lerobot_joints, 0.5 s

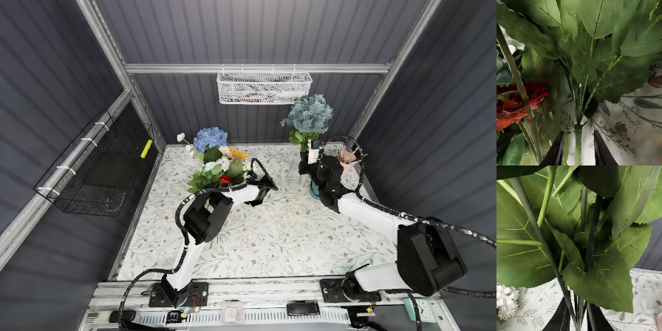R joints 18 86 49 28 10 -2, 458 -185 238, 98 15 -16, 15 -99 4, 17. L joints -41 129 90 -49 -50 -22, 402 122 33, 53 56 -63, -8 -71 -70, 29. Camera -51 59 790, 63 -1 -78, -2 -100 0
{"right_j1.pos": 17.8, "right_j2.pos": 86.2, "right_j3.pos": 48.8, "right_j4.pos": 28.4, "right_j5.pos": 9.6, "right_j6.pos": -1.8, "right_grip.pos": 18, "left_j1.pos": -41.3, "left_j2.pos": 129.0, "left_j3.pos": 90.2, "left_j4.pos": -48.9, "left_j5.pos": -49.7, "left_j6.pos": -22.1, "left_grip.pos": 31}

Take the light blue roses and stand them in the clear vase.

{"right_j1.pos": 18.3, "right_j2.pos": 88.1, "right_j3.pos": 45.3, "right_j4.pos": 35.3, "right_j5.pos": 10.5, "right_j6.pos": -0.6, "right_grip.pos": 0, "left_j1.pos": -39.7, "left_j2.pos": 130.1, "left_j3.pos": 88.3, "left_j4.pos": -44.6, "left_j5.pos": -50.5, "left_j6.pos": -18.6, "left_grip.pos": 32}
